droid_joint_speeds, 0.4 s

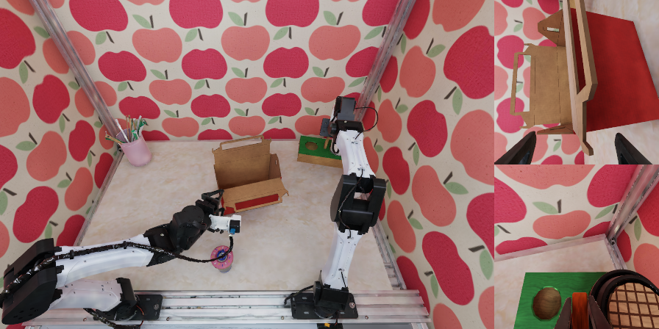R joints -9 117 113 -35 2 3, 570 -408 237, 75 -17 -64, -23 -97 -1, 14. L joints -58 74 37 17 -27 73, 271 14 191, 83 -47 -31, -32 5 -95, 72. Camera -139 -82 861, 65 1 -76, -1 -100 -2

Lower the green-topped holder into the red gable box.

[0.02, -0.15, 0.10, -0.19, -0.06, 0.00, 1.00, 0.03, -0.11, 0.07, -0.33, 0.04, -0.04, 0.22]
